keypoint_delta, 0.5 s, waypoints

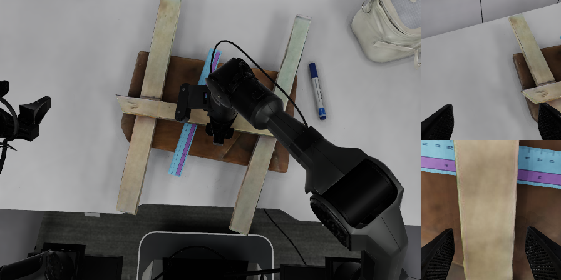R 20 773 222, -5 100 0, 16 1 99, 58. L -305 572 204, 27 68 69, 93 -1 -36, 72. Camera 859, 0 98 22, 100 0 0

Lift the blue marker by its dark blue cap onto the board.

R544462539475497516503501482 L503499501494502499506502496
